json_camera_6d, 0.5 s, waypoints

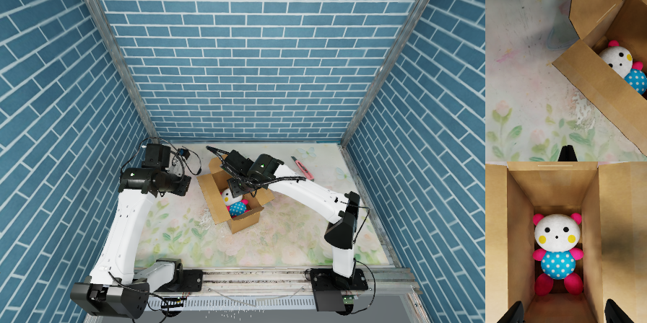R -5 93 750, -19 23 96, 92 -30 25, 62. L -210 80 716, 18 15 97, 94 26 -21, 0. Camera 880, 1 -64 -77
{"right": {"position": [-0.005, 0.093, 0.750], "rotation": [-0.346, -0.926, 0.154, 0.919, -0.301, 0.253], "gripper": 0.062}, "left": {"position": [-0.210, 0.080, 0.716], "rotation": [0.282, -0.955, 0.097, 0.943, 0.257, -0.211], "gripper": 0.000}}

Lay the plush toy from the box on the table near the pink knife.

{"right": {"position": [-0.007, 0.099, 0.748], "rotation": [-0.375, -0.913, 0.162, 0.907, -0.325, 0.267], "gripper": 0.063}, "left": {"position": [-0.218, 0.088, 0.721], "rotation": [0.261, -0.957, 0.128, 0.954, 0.237, -0.182], "gripper": 0.000}}
